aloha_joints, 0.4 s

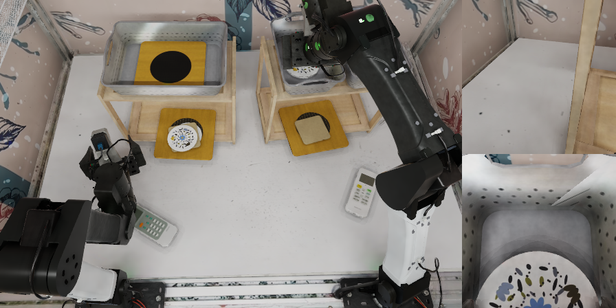R joints 24 123 137 -69 11 15, 496 -127 252, 58 5 -81, 8 -100 0, 81. L joints -4 92 11 67 -23 -3, 354 349 94, 92 34 -21, 34 -94 -5, 93. Camera -23 50 808, 44 -1 -90, -2 -100 0
[-0.071, 1.606, 0.198, 1.177, -0.409, -0.050, 1.00, 0.414, 2.152, 2.392, -1.205, 0.194, 0.267, 0.87]

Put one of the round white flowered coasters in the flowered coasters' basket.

[-0.071, 1.606, 0.198, 1.177, -0.409, -0.050, 1.00, 0.416, 2.173, 2.427, -1.239, 0.189, 0.262, 0.99]
